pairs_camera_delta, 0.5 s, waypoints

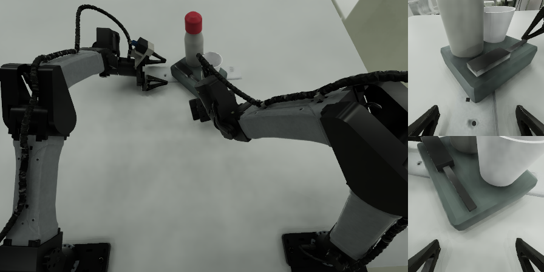R 18 -114 635, -17 -40 90, 96 -26 6, 93. L -141 -224 683, 94 1 33, 13 92 -38, 93. Camera 554, 2 -43 -90

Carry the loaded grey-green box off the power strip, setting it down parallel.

R: position x=-10 y=-25 z=+17 rotation rx=+2.5 ry=-0.5 rz=+0.7 | L: position x=+38 y=+4 z=+3 rotation rx=-1.9 ry=+2.9 rz=+1.8
